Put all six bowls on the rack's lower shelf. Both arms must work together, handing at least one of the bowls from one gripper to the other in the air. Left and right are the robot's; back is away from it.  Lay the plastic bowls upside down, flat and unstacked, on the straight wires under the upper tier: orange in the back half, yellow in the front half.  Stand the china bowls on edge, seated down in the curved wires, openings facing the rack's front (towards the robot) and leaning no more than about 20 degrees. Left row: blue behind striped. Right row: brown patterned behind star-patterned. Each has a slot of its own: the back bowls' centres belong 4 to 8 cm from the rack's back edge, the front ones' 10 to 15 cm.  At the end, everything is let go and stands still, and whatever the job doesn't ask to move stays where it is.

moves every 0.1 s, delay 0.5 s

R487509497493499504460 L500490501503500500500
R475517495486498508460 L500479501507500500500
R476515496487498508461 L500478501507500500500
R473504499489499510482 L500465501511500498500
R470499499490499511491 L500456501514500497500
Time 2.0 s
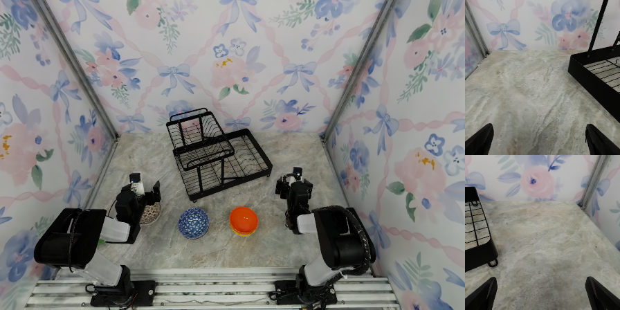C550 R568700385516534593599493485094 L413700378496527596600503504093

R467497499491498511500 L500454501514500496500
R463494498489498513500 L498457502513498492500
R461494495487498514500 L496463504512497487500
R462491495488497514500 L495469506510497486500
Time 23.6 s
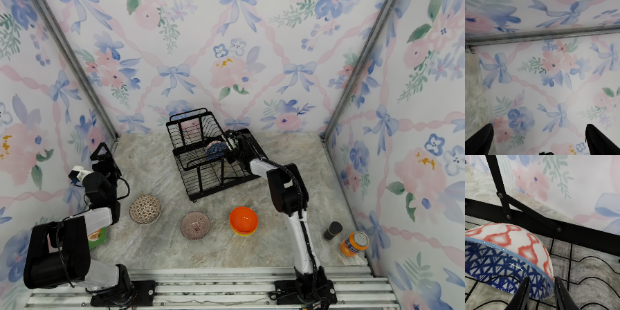C550 R494707432446549569577496564026 L384662386468490594512401494093

R520472466482503506500
R521482460477504506500
R519491460477503505500
R519488457476504505500
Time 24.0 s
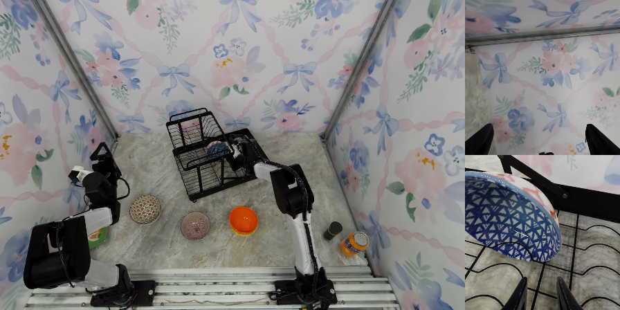C550 R500711423446558562577503564033 L384662386468490594512401494093

R519486454475505506500
R517488457478505505500
R516487453477506505500
R514488450475506505500
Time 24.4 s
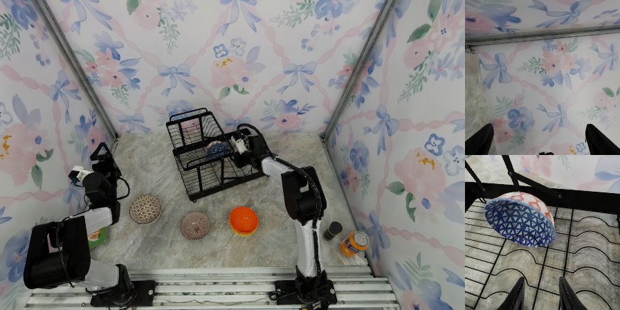C550 R506701415445564554578517560036 L384662386468490594512401494093

R512492454477506504500
R511491451475507504500
R510491447473508503500
R508494454477507503500
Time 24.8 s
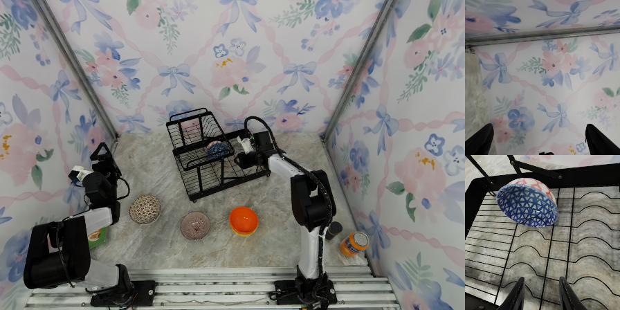C550 R510697407444569546580528554036 L384662386468490594512401494093

R505492451476508502500
R502492447475508502500
R501494453478507501500
R497493449477507501500
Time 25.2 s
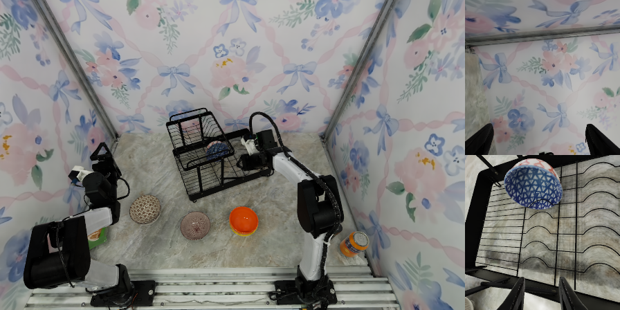C550 R513693396445576534582541541036 L384662386468490594512401494093

R493494445475508501500
R493495449478507500500
R492496447477508500500
R491497444476509499500
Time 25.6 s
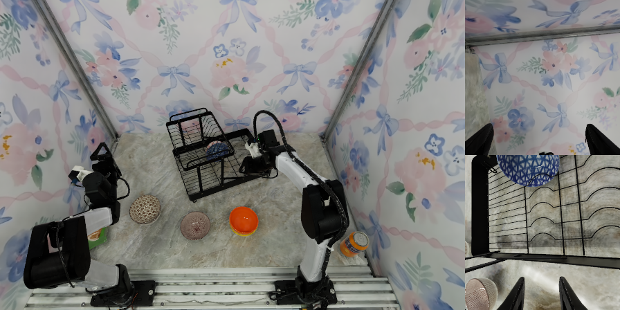C550 R515691386447581525584547526036 L384662386468490594512401494093

R493500448477508499500
R490500446476509497500
R488501445476509497500
R487501444476509496500
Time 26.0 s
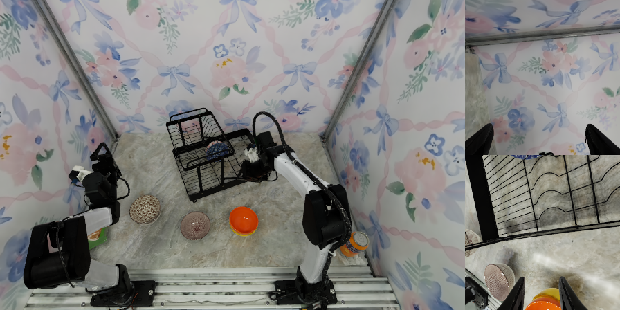C550 R512689375448584515585551513036 L384662386468490594512401494093

R483500445478508494500
R481500448479508493500
R477500450479508492500
R485499462484507493500
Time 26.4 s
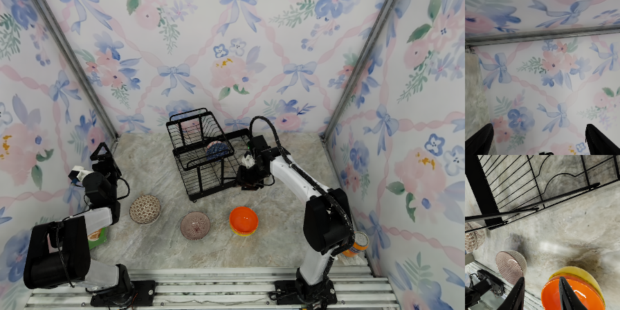C550 R507688365449586505586551500036 L384662386468490594512401494093

R485501468485507492500
R483507469485507490500
R478510466485506488500
R485510471487505489500
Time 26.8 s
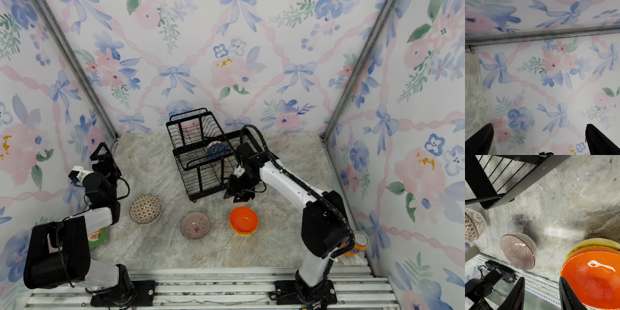C550 R499689351453588492588546488036 L384662386468490594512401494093

R491513475489505489500
R496515480490506489500
R496517481491505489500
R495517481492503489500
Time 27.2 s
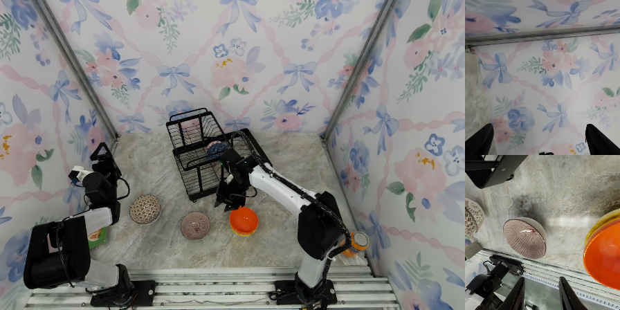C550 R489689341456588483589540479036 L384662386468490594512401494093

R499512485494503491500
R503511491495502493500
R506511495496502494500
R506514496497502494500
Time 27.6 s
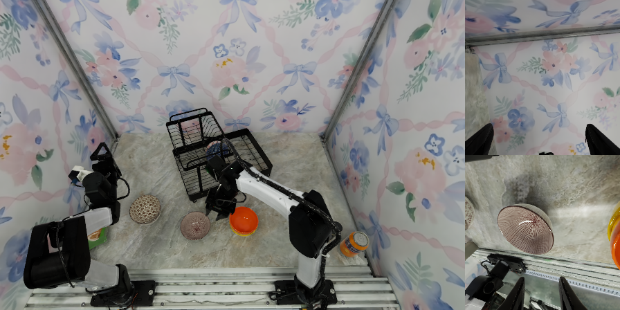C550 R484691336460589479590534474036 L384662386468490594512401494093

R507516495496501494500
R507517494496501493500
R509519492496501493500
R510519491495501493500
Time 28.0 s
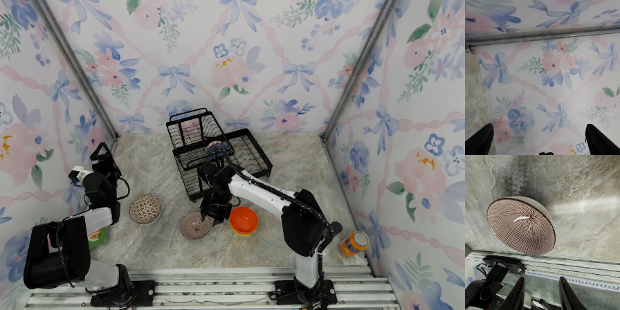C550 R481694333463590476591530472036 L384662386468490594512401494093

R511516490496500493500
R511513490496500493500
R511512490496500493500
R512512490495500492500
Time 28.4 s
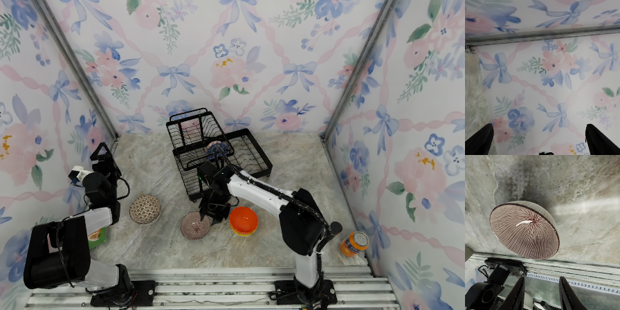C550 R480696334463590476591530471036 L384662386468490594512401494093

R512512489495500492500
R511511490495500493500
R509507492496500495500
R506503495498500497500
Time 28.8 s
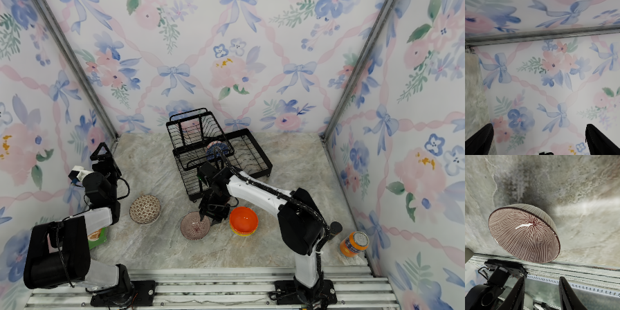C550 R480697334462590477591531471036 L384662386468490594512401494093

R503501498
hold
hold
hold
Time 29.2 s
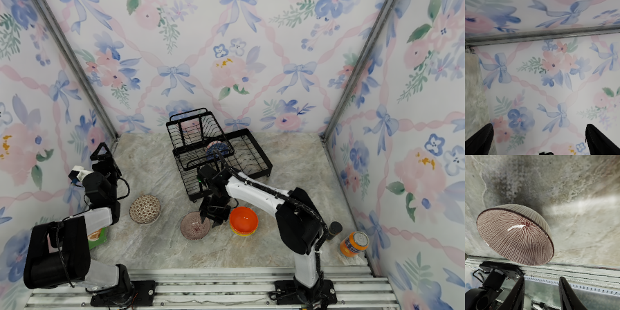C550 R481700333466590475592527471036 L384662386468490594512401494093

hold
R496511501501500502500
R492524503501500504500
R492530502500500504500
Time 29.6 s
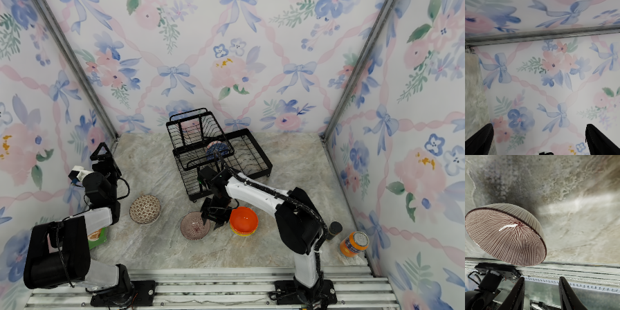C550 R483700332468591473592524470036 L384662386468490594512401494093

R490529503500500503500
R489520503500500503500
R490512502500500504500
R491505502500500504492
R493502501500500503493
R493500501500500503500
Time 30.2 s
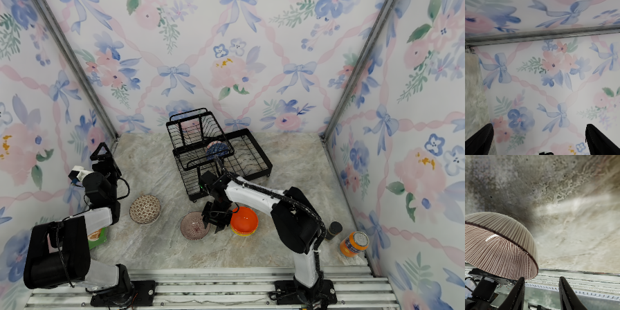C550 R483709331469591472593522470036 L384662386468490594512401494093

R494499501
R495499501
R495500501
R495499500499500503491
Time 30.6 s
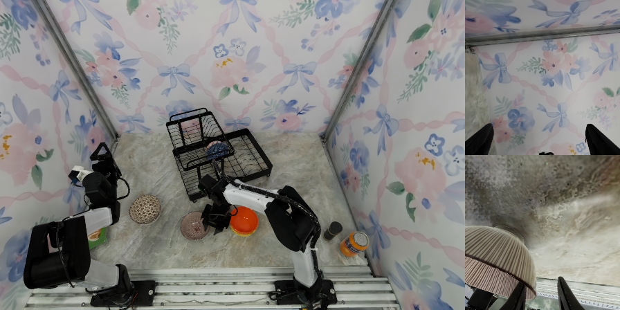C550 R482712331469591473593523470029 L384662386468490594512401494093

R496499500499500502491
R498499500499500502494
hold
hold
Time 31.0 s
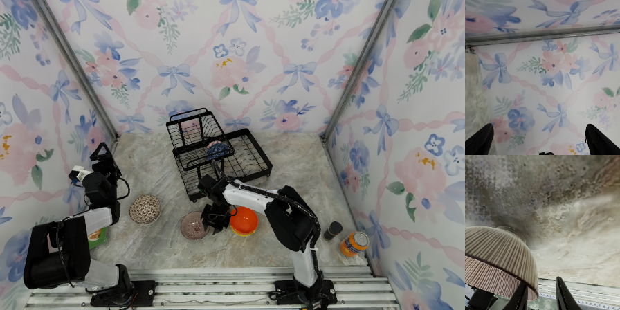C550 R482712332468591473593524470029 L384662386468490594512401494093

hold
R501500501500500500481
R501500501500500499481
R501500500500500499495
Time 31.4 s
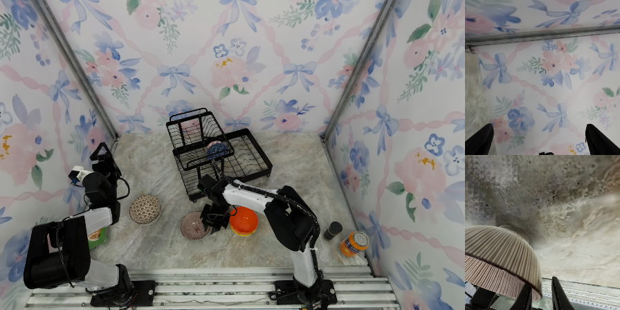C550 R481712331466590472592525470019 L384662386468490594512401494093

hold
hold
hold
R505492497499500497496
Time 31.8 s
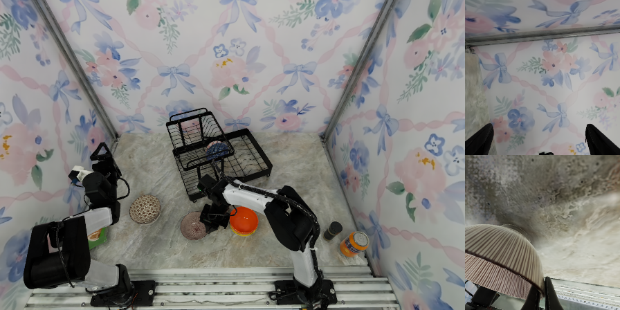C550 R480712331466590472592526470005 L384662386468490594512401494093

R509483494497500495496
R503471499500500498496
R495461507504499503496
R490458515512497511496
R491458519517494516496
R498461520522491518496
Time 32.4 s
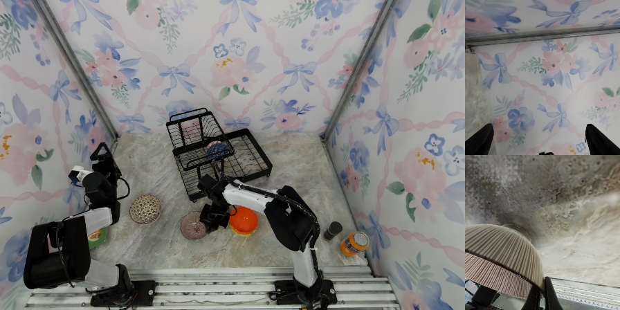C550 R481712331466590471592525470005 L384662386468490594512401494093

R502464522526489519496
R505468528528488519496
R505470532530488518496
R506469535531488518496
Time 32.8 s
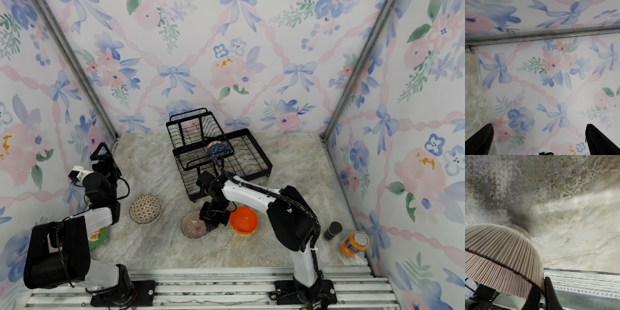C550 R481706331469590471593523470005 L384662386468490594512401494093

R507467536532488517496
R510463537532488516496
R512461538533488515496
R517460539533490514496
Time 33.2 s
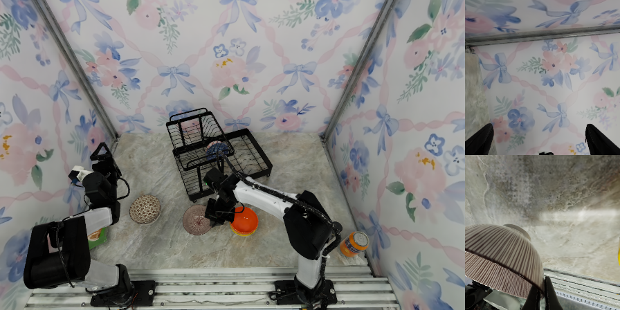C550 R486701335460590483591538485005 L384662386468490594512401494093

R521461539534491513496
R524461539533492511496
R525460538534493509496
R517463533530493508496
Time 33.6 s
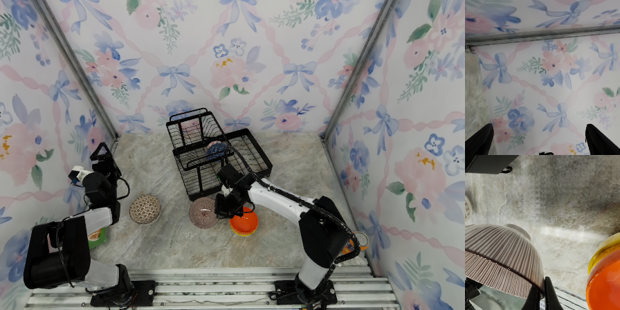C550 R492697343452588497588548501005 L384662386468490594512401494093

R519464531530494507496
R522464532530496506496
R523465531529497506496
R524463534530498505496
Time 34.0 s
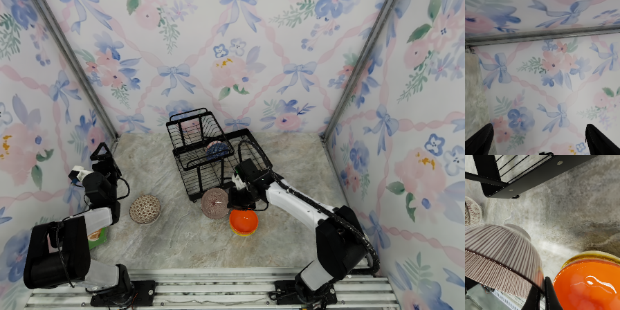C550 R503693351447584512585551514005 L384662386468490594512401494093

R523461537532498504496
R524462538532498503496
R524461541532498502496
R524460544533498502496
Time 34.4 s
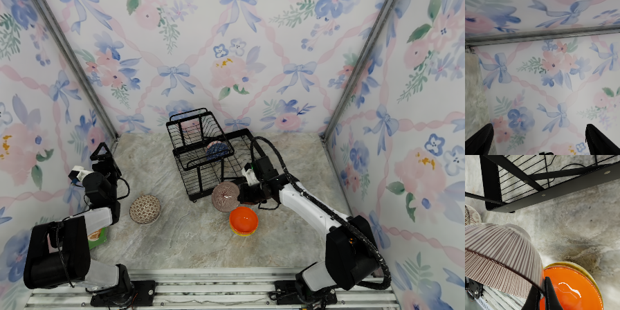C550 R513690357447581525584549523005 L384662386468490594512401494093

R524459547534499501496
R513461537529498502496
R510460539529497502496
R511460543529497501496
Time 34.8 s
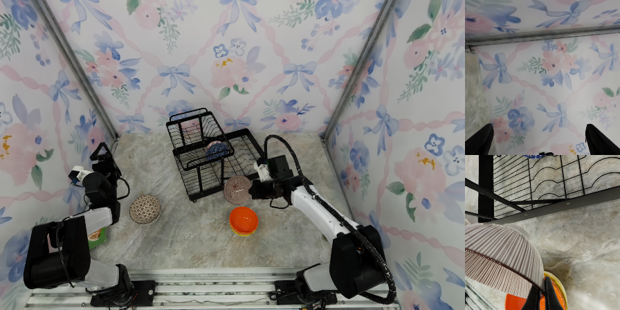C550 R522689363448577537586544527005 L384662386468490594512401494093

R516460550531499500496
R512463542527499500496
R506460546528497500496
R503456551530497499496
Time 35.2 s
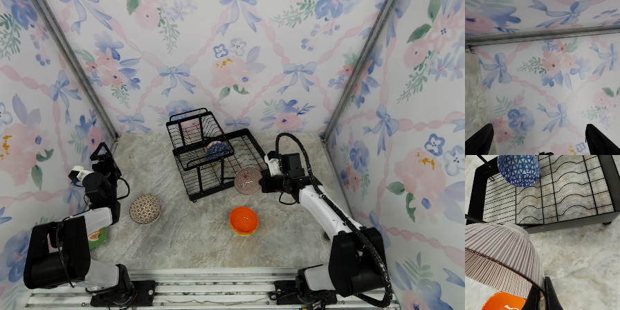C550 R531686372452572550588537531005 L384662386468490594512401494093

R504455558532497498496
R498450563534497498496
R495444552532497499496
R490442554534496498496
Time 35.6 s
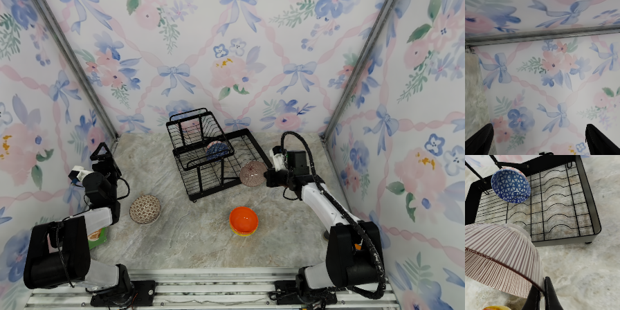C550 R536686381454567559589531534005 L384662386468490594512401494093

R489444552533496498496
R481453554532495496496
R472461550531493495496
R466464546530492495496
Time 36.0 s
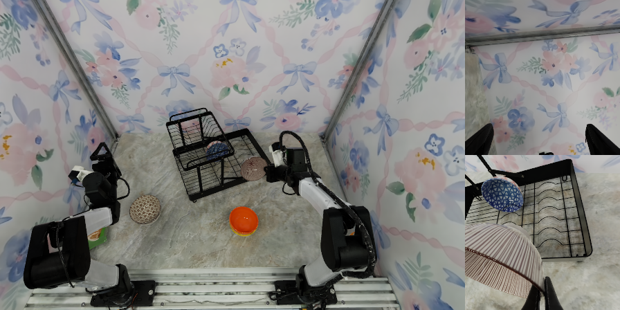C550 R537689391455563563589525538005 L384662386468490594512401494093

R473459538528494497496
R477455535528495498496
R478450533527496499496
R476450532527495499496
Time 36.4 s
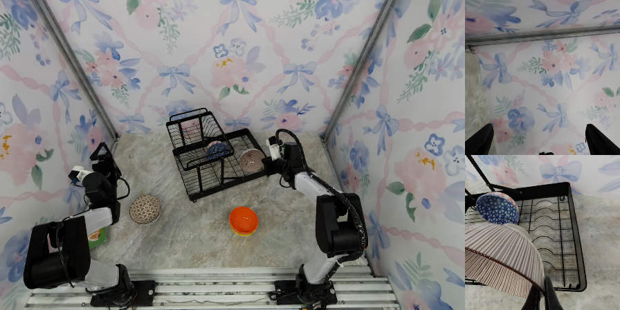C550 R534690403454557569588516545005 L384662386468490594512401494093

R477452529525496500496
R480453526524496500496
R485452525523498501496
R487450525523498502496
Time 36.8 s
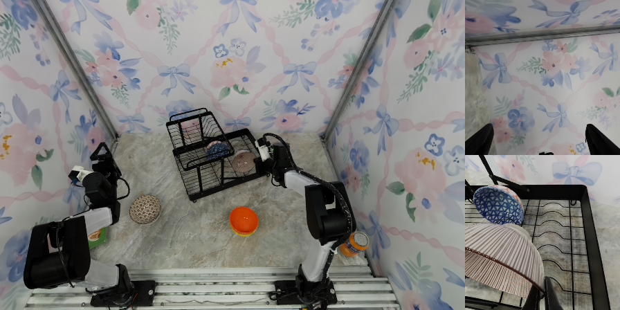C550 R527695407452555569585509552005 L384662386468490594512401494093

R487449525522498502496
R485449525522498502496
R484450524522498502496
R484452523522498503496
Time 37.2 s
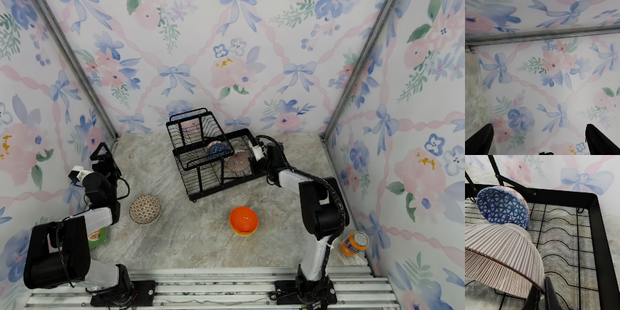C550 R522697409451554569583504556005 L384662386468490594512401494093

R487451522521498503496
R490450522520499504496
R492447521520500504496
R492446521520500504496
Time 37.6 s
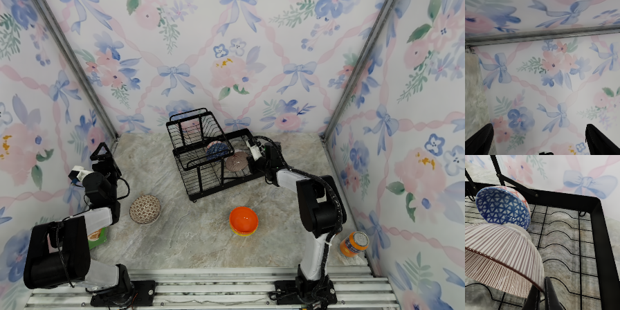C550 R520697411451553569582501558005 L384662386468490594512401494093

R492447520520500504496
R492447520520499505496
R493450518519499505496
R495459514516500504496
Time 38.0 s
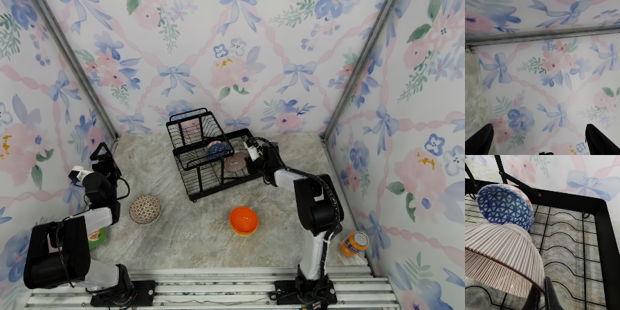C550 R518699411450553569581499559005 L384662386468490594512401494093

R496468509512500503496
R498475505509500502496
R499479504507500502496
R500483503505500501496
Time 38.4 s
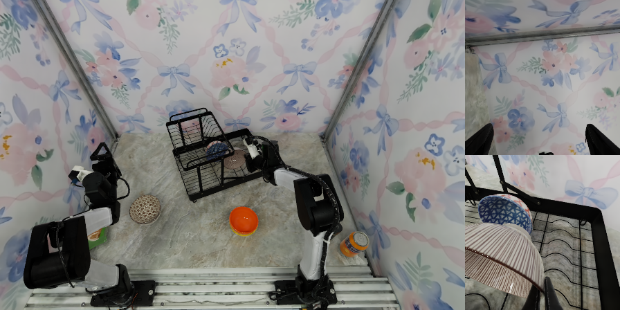C550 R518695414450549571581497559005 L384662386468490594512401494093

R501487501504500501496
R501493501
hold
R501504499
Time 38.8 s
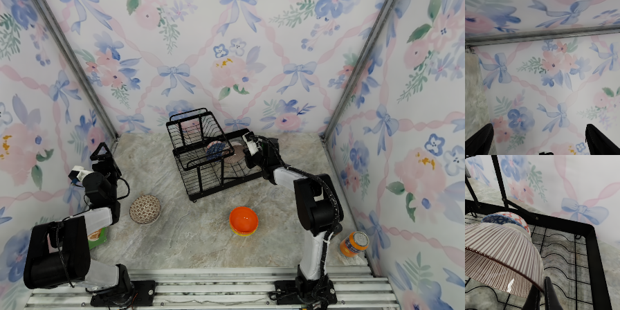C550 R516689416449541575581494559005 L384662386468490594512401494093

R501505499
R501505499
R501505499
R501505499
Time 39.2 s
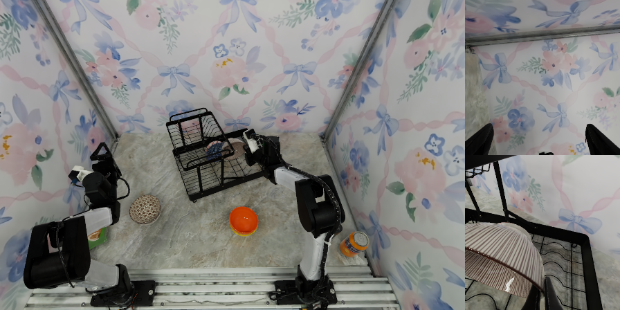C550 R516685417448537577581492558005 L384662386468490594512401494093

R501505499
R500505499
R500505498
R500505498
R500505499
R487509505502499498496
R475513512507498496496
R475513513507498496496
R471522515507498496496
R472525515506498496496
R477520516506499497496
R480525514505500498496
R483528513504500499496
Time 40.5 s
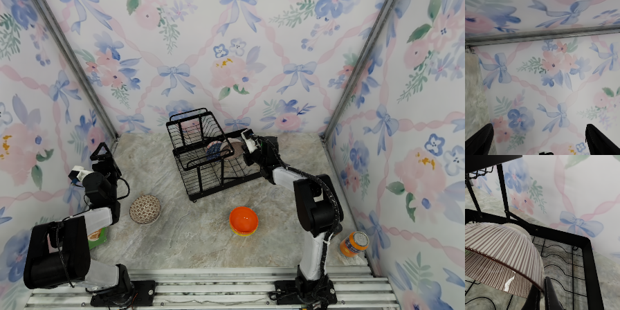C550 R511686418447536577579488560005 L384662386468490594512401494093

R489535512502501499496
R493541510500501499496
R497530507
R498525506499502499496
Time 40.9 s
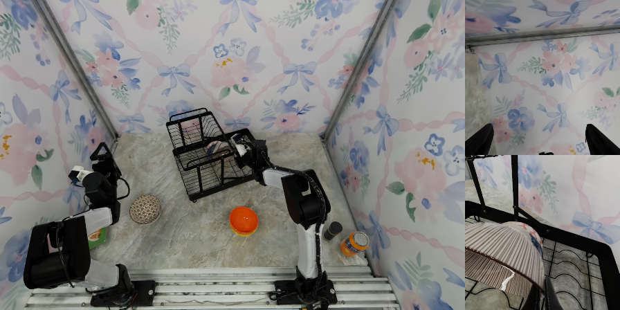C550 R504693420445536575576484563005 L384662386468490594512401494093

R498524504497501498496
R498524503497501498496
R499528499494501497496
R500532495490501495496
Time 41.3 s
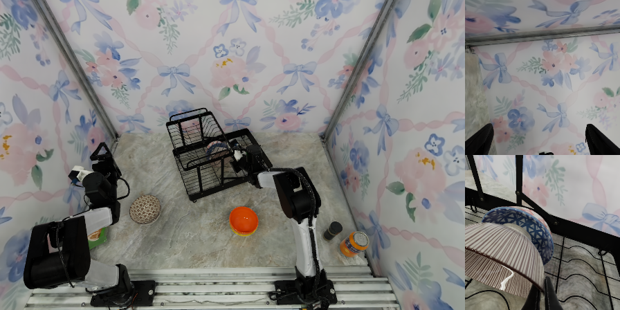C550 R501704421445537575575484564005 L384662386468490594512401494093

R502530493488501494496
R503528490485501493496
R503522490484501493496
R503515489483501492496
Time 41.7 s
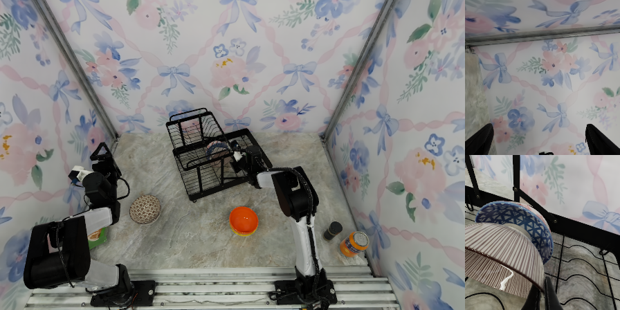C550 R501705423445536575576483563005 L384662386468490594512401494093

R503513488484501492496
R504510488486501493496
R503508490490501495496
R501507492493500496496
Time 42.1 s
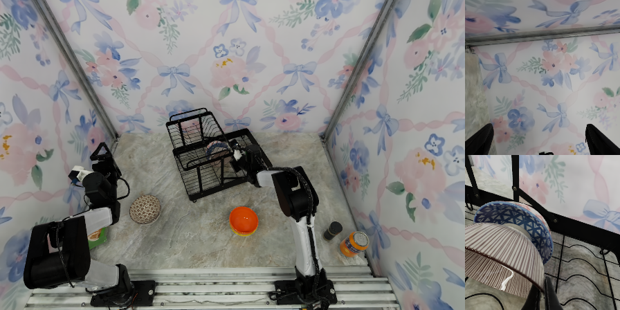C550 R501705423446540574575485564005 L384662386468490594512401494093

R500505494495500497496
R500505495496500497496
R500505495496500497496
R500504495497500498496
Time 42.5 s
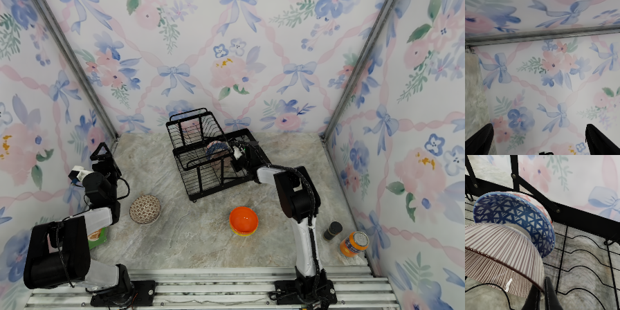C550 R502706421448549570575488565005 L384662386468490594512401494093

R500504496497500498496
R499504497
R499503498
R499503498
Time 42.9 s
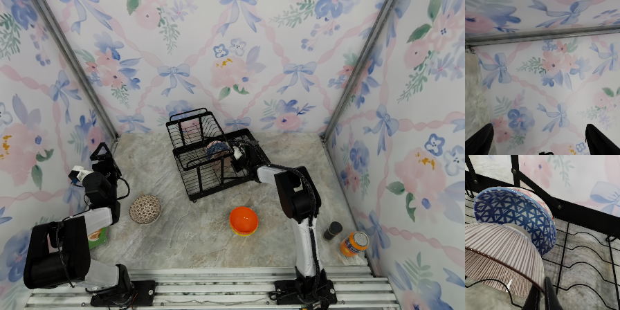C550 R502706421449552568575489565005 L384662386468490594512401494093

R499503498
R499503498
R499503499
R499503499
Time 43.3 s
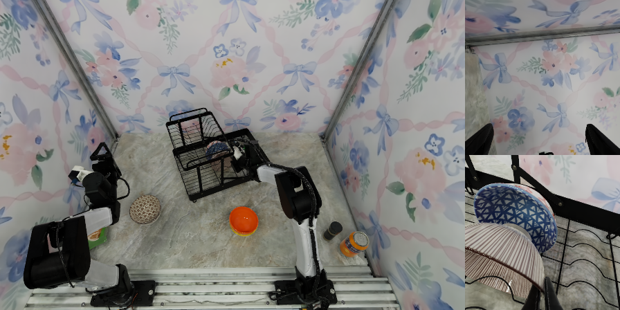C550 R502706420449554567575489565005 L384662386468490594512401494093

R499503499
R499503499
R499503499
R499503499
R499503499
R499503499
R499503499
R499503499
R499503499
R499503499
R499503499
R499503499500500500522
R499503499500500500522
R500502499499500500517
R506503502
R508502503
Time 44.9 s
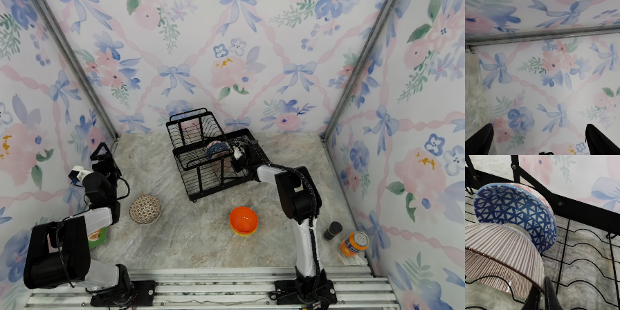C550 R502706420450554567575489565005 L384662386468490594512401494093

R507502503
R507501497
R509500492
R511494482498499502500
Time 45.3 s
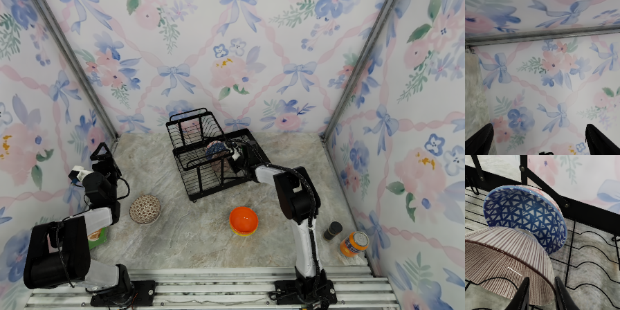C550 R500707419449554566574488566026 L384662386468490594512401494093

R511484473498496505500
R511470467498495509510
R511464463498495513510
R512466463497496514505
R513471462495498515500
R512473462494499515500
